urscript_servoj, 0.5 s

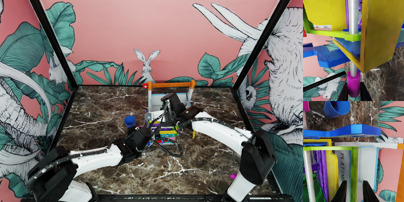R joints 42 98 78 -28 10 -61, 366 -18 188, 61 30 -74, 76 4 64, 25. L joints -50 81 39 -2 -46 57, 308 116 142, 87 6 -50, -50 -1 -87, 16. Camera -136 48 887, 64 -1 -76, 0 -100 1
servoj([0.7271, 1.7055, 1.3565, -0.4912, 0.1829, -1.0600]) # right
rq_move(187) # right
servoj([-0.8742, 1.4127, 0.6891, -0.0302, -0.7965, 0.9992]) # left
rq_move(210) # left

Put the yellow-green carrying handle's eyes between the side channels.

servoj([0.6806, 1.6174, 1.3684, -0.5219, 0.0993, -1.1020]) # right
rq_move(186) # right
rq_move(249) # left
